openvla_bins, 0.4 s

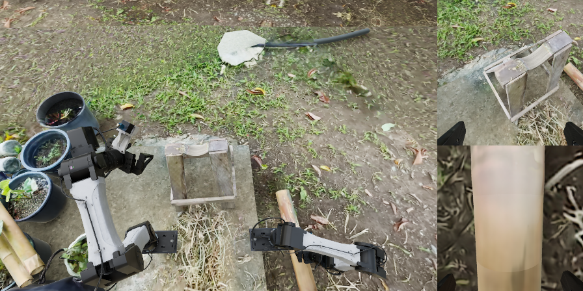R 465 576 1229, -16 21 96, 98 -3 17, 95. L -265 21 754, 39 -18 90, 87 40 -29, 94. Camera 1483, 0 -48 -88

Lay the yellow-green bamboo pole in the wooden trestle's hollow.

123 144 155 128 128 128 255 128 128 128 128 128 128 253
